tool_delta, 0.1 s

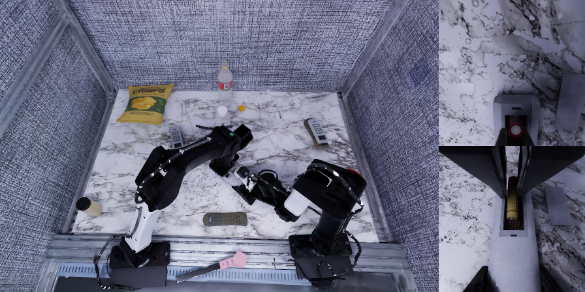R 54 868 345, -68 51 53, 61 0 79, 44. L -9 838 392, -10 99 8, 62 0 78, 9. Camera 882, -2 86 51, 100 3 0

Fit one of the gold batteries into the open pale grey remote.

R500500500500500500476 L499499501500501499491
